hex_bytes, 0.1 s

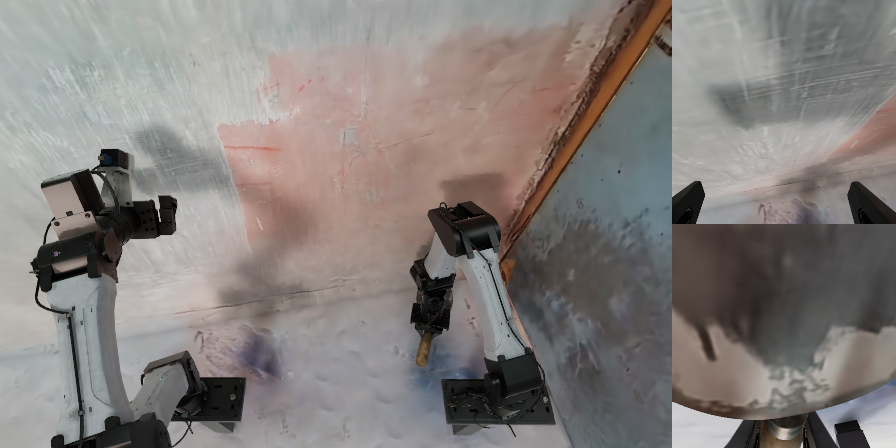R 247 1132 403, 3 97 -26, 96 -9 -25, 27. L -355 585 455, -1 57 82, 100 0 1, 95. Camera 1190, -1 82 57, 100 1 0

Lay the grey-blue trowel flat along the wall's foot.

7BC6F17FC8707C498EFFF800800800800800800000
